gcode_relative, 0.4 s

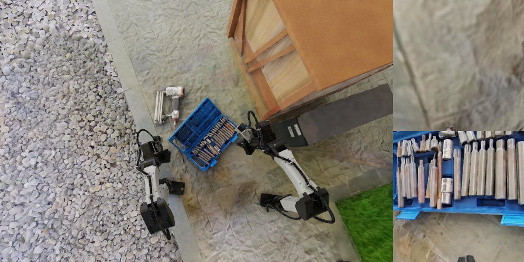R 275 -39 132, -4 62 -79, 74 -51 -44, 0. L 179 337 20, 30 -23 -93, 24 -92 31, 34. Camera 164 163 1192, 14 2 -99, 13 -99 0

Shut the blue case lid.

T2 G91 G1 X-0.5 Y-0.4 Z25.8 A0.0 B-0.4 C-1.8 S35.6
